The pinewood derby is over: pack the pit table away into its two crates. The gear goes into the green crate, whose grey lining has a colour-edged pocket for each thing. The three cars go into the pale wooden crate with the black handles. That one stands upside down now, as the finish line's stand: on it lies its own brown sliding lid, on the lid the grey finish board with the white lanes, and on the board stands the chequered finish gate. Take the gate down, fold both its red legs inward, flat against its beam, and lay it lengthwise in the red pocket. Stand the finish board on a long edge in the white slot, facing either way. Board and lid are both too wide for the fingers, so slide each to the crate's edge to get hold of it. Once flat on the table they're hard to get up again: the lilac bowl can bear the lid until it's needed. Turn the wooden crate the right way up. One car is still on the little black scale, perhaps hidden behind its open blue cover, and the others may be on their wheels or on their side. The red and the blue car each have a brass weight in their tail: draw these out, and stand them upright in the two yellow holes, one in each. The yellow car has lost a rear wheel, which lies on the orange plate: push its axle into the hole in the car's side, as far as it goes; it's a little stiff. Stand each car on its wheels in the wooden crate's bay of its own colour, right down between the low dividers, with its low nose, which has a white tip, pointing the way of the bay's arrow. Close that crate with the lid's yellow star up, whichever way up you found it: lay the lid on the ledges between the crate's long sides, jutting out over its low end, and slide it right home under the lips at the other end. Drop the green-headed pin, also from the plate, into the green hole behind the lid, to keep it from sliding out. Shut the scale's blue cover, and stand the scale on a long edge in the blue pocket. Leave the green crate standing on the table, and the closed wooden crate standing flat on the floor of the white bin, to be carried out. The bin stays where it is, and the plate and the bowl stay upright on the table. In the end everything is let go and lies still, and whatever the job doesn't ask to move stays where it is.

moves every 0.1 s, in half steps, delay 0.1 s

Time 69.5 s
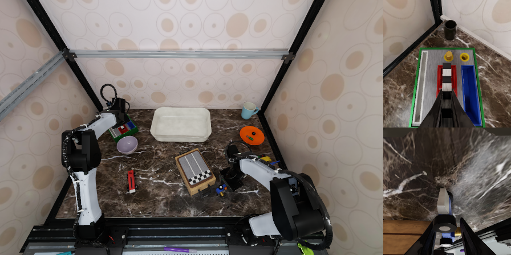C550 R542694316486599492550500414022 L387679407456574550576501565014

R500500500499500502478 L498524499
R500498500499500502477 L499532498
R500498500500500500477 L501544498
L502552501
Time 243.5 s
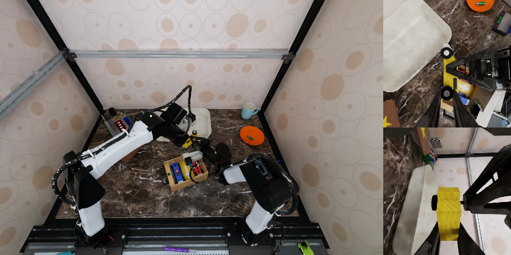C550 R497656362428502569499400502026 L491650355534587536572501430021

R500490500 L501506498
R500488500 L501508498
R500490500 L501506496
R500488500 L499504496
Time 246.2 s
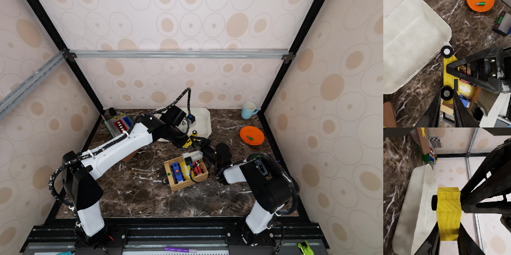C550 R498655362428501570499400501026 L491651355536586537572500430021

R500494500 L499498498
R500496500 L498500499498500501518
R500496500 L498500499498500501518
L500502500498500501514
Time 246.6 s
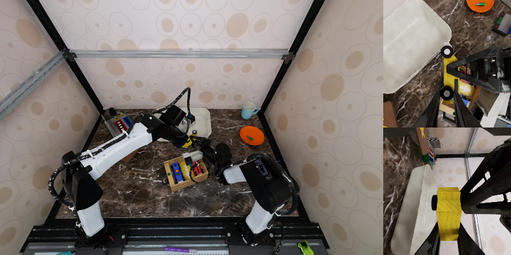C550 R498655362428500569500400500026 L491650355536585538572500431037

L501504496
L501504496
L501506496
L499476498
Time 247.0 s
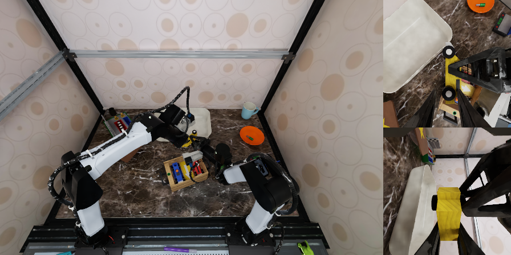C550 R497654361428500569500400500026 L491650355536586537572500431037

R501504502 L497448497
R503506503 L468450495488494499500
R503522505493502496490 L441464494479488492500
R501538504488502492490 L441482496481486493500
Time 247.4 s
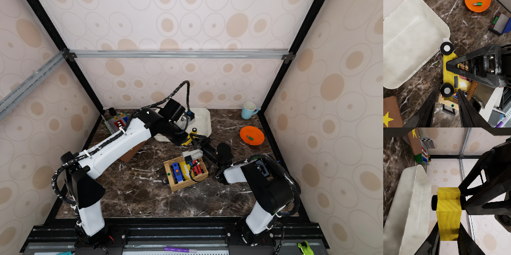C550 R497649361428494569504400495026 L489646353535588532571497430038

R502538499477510493490 L427486500480482488500
R504536495466520496490 L420488496483480487500
R506528493465522498490 L419488500485480485500
R504522487464524502490 L422484496487480482500
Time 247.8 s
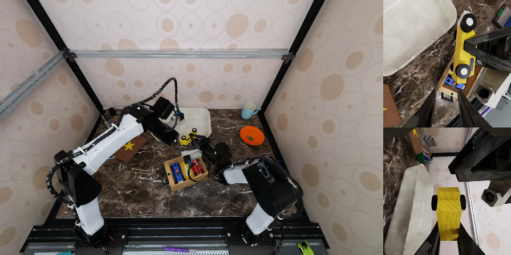C550 R497650361430498572504400500026 L478649351535592520577484438038

R510534488458528501490 L431484493486480475500
R510544493459526499490 L444486492490484476500
R511542491457528498490 L439488495489480474500
R511538491456530500490 L437488496489480472500
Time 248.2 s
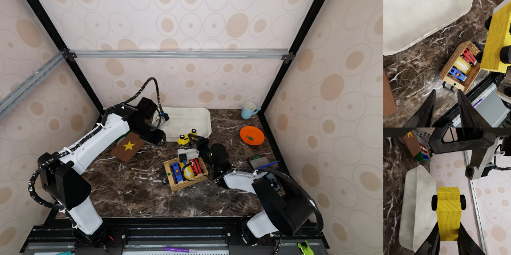C550 R496648359438505578508401513026 L466651349539591512581471449038

R509532492463526500490 L449486498493484475500
R509524492463528500490 L442488500496482472500
R511526491460530501490 L441490496494480469500
R511528491465524498490 L455488496498484472500
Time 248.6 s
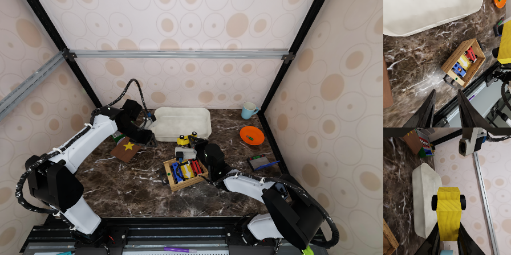C550 R495649357447516583513405527026 L455653347548588506583458464038

R512528489463526500490 L447486504500482471500
R514532487458530501490 L443490502501482467500
R510528486465524498490 L459488499506488473500
R511526482465528500490 L449490502506482471500
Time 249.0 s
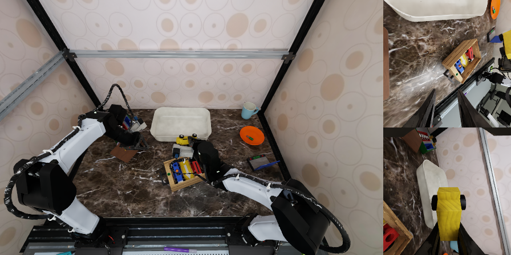C550 R495649355456528586520410539026 L444656345557582505581445480038

R516530482460532501490 L445490503509480469500
R512530479456534502490 L434494500507476462500
R513530475454536501490 L422498503507472462500
R518538474450538500490 L427500502511472462500
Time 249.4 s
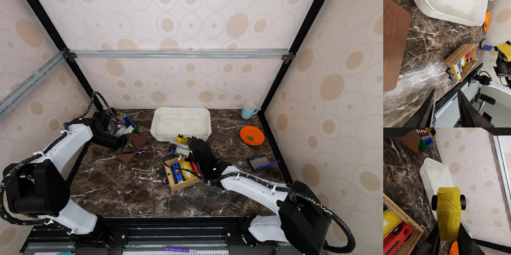C550 R494647353465539585530418549026 L433658344567573510574433495038

R521548471449538498490 L434500500513472460500
R521560471445538495490 L433500502515472461500
R524568467444538492490 L432500504519470464500
R523568463444538492490 L432506504521470464500
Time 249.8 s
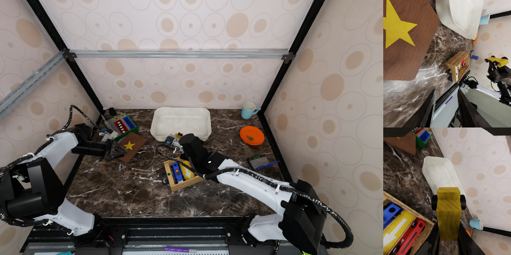C550 R493646351476555580546434559026 L419661342577559525558419511038

R524566461444536492490 L433516502519468464500
R524562459444536492490 L430526503519468464500
R525562457444536492490 L430530505520466466500
R526562453443536494490 L430534505521466469500
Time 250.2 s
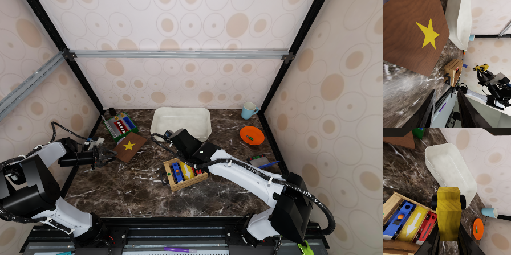C550 R492648349485568572558447562026 L408666341580546539542411519038

R526564451441534494490 L430534503523464469500
R525564449441534494490 L441544510524466474500
R525562449440534493490 L452552515524468476500
R526562445440532493490 L483552530523480486500
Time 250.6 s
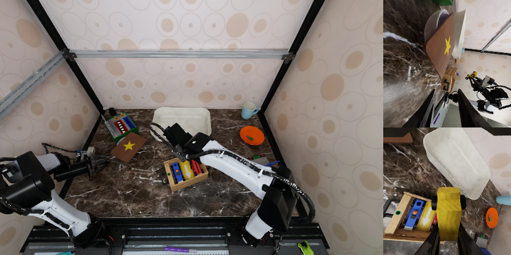C550 R491650346491581558570463561026 L398674340577532556523405522038

R530562444440534493490 L505548541521488493500
R531562442440534493490 L506526539519494499500
R529562442438532493490 L499506531516498501500
R527562441438532493490 L487492523514496502500
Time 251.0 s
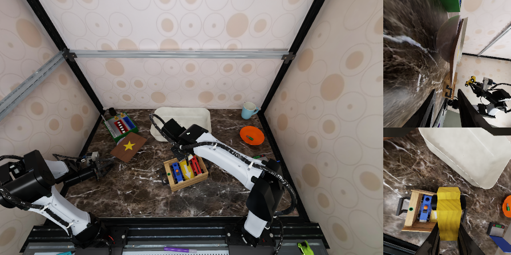C550 R491654343495591541581480555026 L400683342575526561517404521038

R528560439438532493490 L490490514513498499500
R528566437438532493490 L493490510511498499500
R526570437437530495490 L496490507511498499500
R527574443448522491490 L496492505508498500500
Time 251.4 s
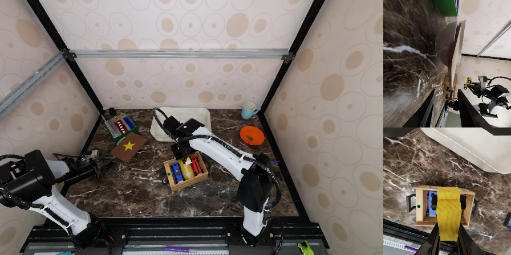C550 R491659340495597522590495544026 L398683344574525563517403518038

R527568449460512488490 L498496501
R525562455470506487490
R526562460473502486490
R525558463477500485490
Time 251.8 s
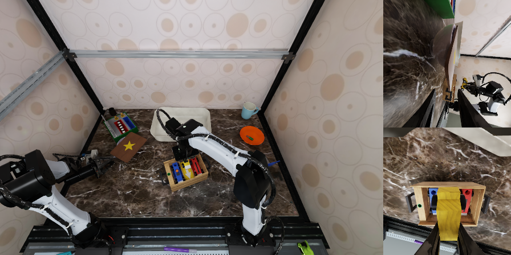C550 R491664338494599512593501537026 L398682345574523564517403515038

R524554467479498486490
R526556468479498486490
R526556466477498485490
R526552466477498485490
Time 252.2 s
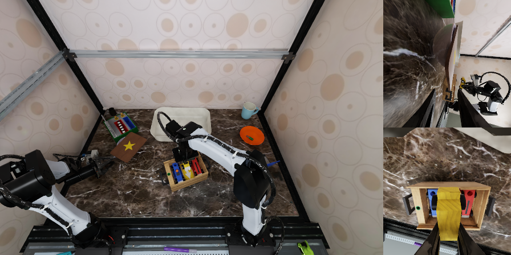C550 R491668338493599512593502536026 L398682345574523563516403515038

R526546466477498485490
R528542466478498483490
R531542465478498483490
R531542465478498483490
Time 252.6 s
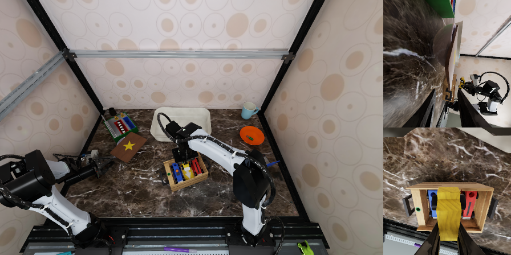C550 R490669338493599512593502536026 L398682345574523563516403515038

R531540465478498483490
R528534468480498484490
R524520474485498487490
R518508480490498491490
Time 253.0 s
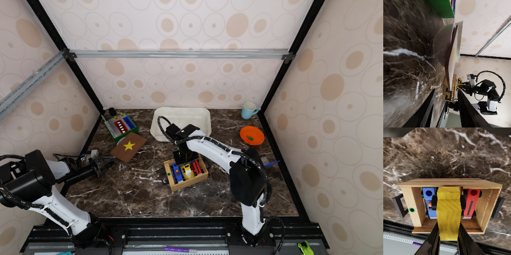C550 R492673336497600506593500536026 L398682345574522563516403515038

R512500487495498496490
R506498493
R502498499
R500496500
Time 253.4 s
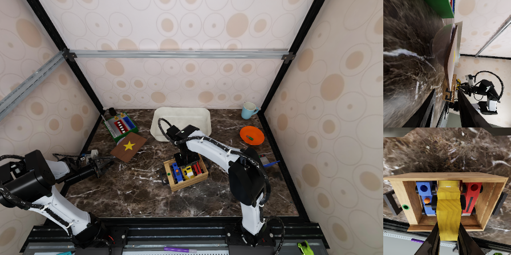C550 R494674333500600502593499537026 L398682345574522564517403515038

R499494502
R499496502
R499494502
R499494502
R498494501
R498494501
R498494501
R498494501
R498494501
R498496501
R498496501
R499496502
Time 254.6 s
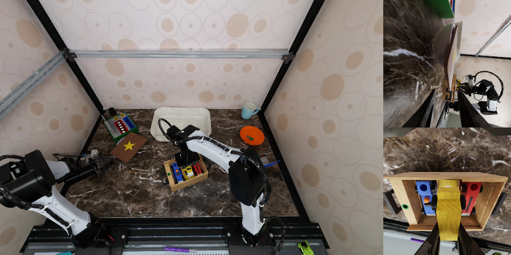C550 R494674333500600502593499537026 L398682345574522564517403515038

hold
hold
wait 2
R500512500 L508496509
R500524500 L516494515
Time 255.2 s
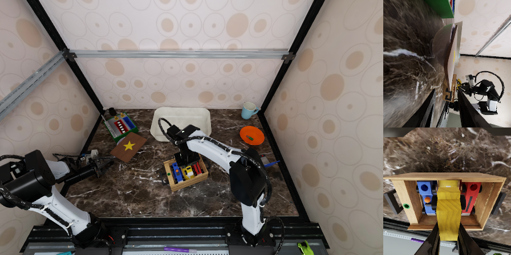C550 R494674334500600502593500537026 L398682345574522564517403515038

R500532500 L521492523
R500534500500502500490 L523490529
R497536503 L520492533498500501500
R497538503 L517494534
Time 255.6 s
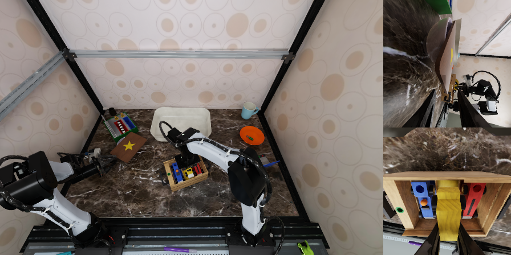C550 R495678333500600502593499537026 L403681346575522563517402514038

R495538505 L515496535
R495538505 L515500534
R495532505 L509500527
R497526503 L500504521
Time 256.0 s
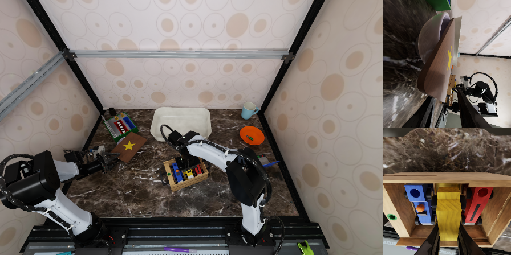C550 R495682333499600503593500537026 L407680350576522562517403515038

R498520501 L493510517
R500518500 L495512511
R500518500 L497514510
R501518498 L498514506
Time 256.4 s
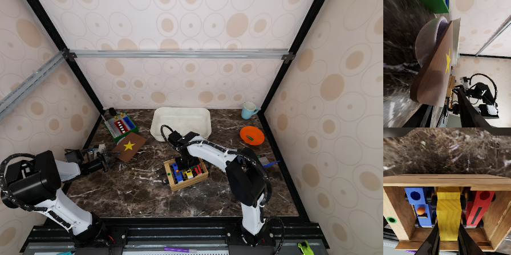C550 R494682333498600504593500537026 L406680351575522563517402514038

R502522499 L498514506
R502528499 L498514506
R502524499 L498514506
R501522498 L501514504
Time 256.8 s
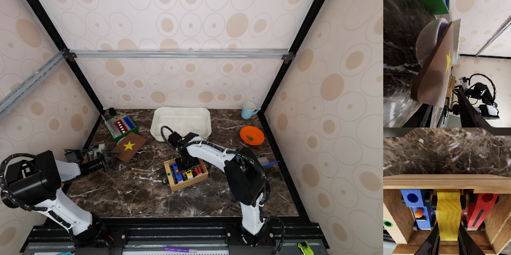C550 R494684333499600503593500537026 L406680352574522563517403514038

R500522500 L499510504
R500520500 L499504502
R500516500
R500512500
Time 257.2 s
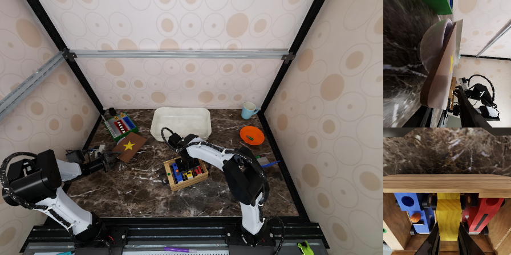C550 R494686333499600503593500537026 L406681352574523563517403516038

R500508500
R501508498
R502508499
R502508499
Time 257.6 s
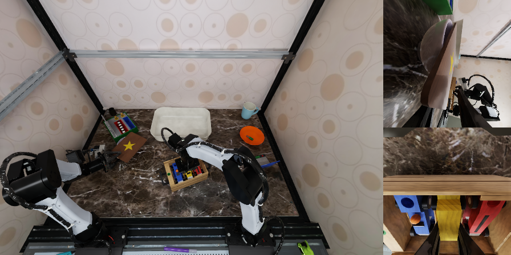C550 R494687333499600503593500536026 L406681352574523563517403516038

R501506498
hold
hold
R500502500500500500514 L501488502
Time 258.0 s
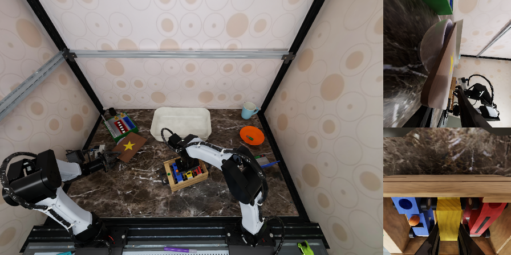C550 R494687333499600503593500536026 L406681352574523563517403516038

R500502500500500500507 L505474505
R500478500 L506462508502502501500
R502450499 L506452508
R501426498 L502458509
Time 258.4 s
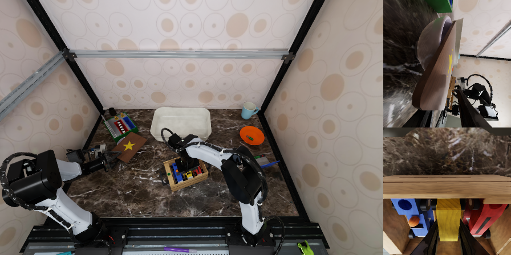C550 R494687333500600502593499536032 L407680352575523562517403517038

R499406502 L498470508
R501398498 L498480506
R506394493 L496482505
R538412490501500502474 L496482505504500501462
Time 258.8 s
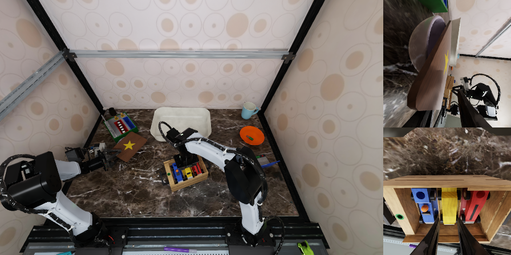C550 R493678334500600502593499536032 L408678352575523562517403516038

R570428489501502504474 L496482507504500501462
R595442488500502506488 L496482507503500503484
R601452489502500507500 L497490503
R592458491504496509500 L500492500
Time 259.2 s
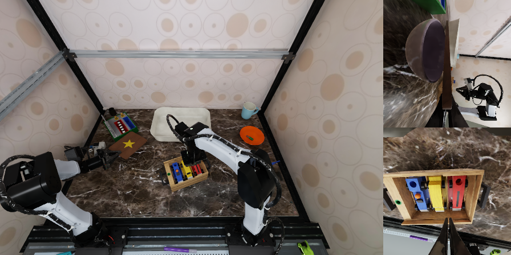C550 R503670334499600502595500532004 L407676353574524563517403516005

R586464491504494509500 L500496500
R583468494505494510500
R582472496507492510500
R582474496509492511500
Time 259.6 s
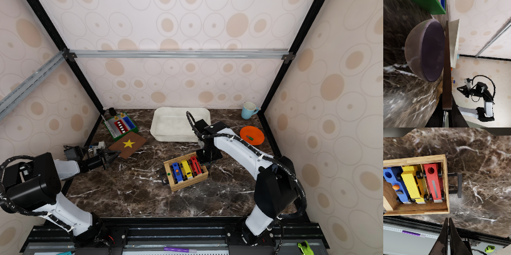C550 R521668333497600501596503529003 L407676353574524563517403517005

R552476500510490509500
R550476500510490509500
R556480501510490509500
R576484497510492509500
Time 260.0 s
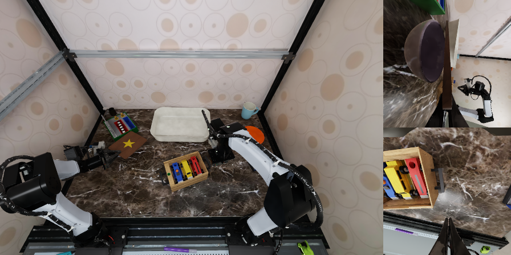C550 R530667333495600502596504529003 L407676353574524563518403516005

R556480499510494507500
R552480500513490506500 L500484500
R556484501513490506500 L500470500
R575488499512492508500 L501456498
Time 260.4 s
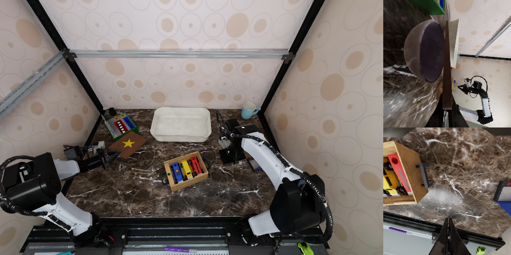C550 R542667333493600505596506527003 L407675353574524563518403516005

R556486499511492505500 L502466499
R552484500513490506500 L514468487499506498496
R554488501513488504500 L527468479497510497496
R575490501515492504500 L535458471497516495496
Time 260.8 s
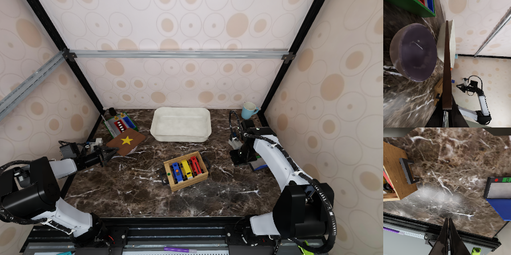C550 R553667333491599507596507526003 L407669353574524563520403514005

R553488503513490504500 L529464477499514496496
R549488504516488502500 L540470468497518495496
R555490505516488502500 L557476454495524495496
R572492502516490502500 L570472443494530492496
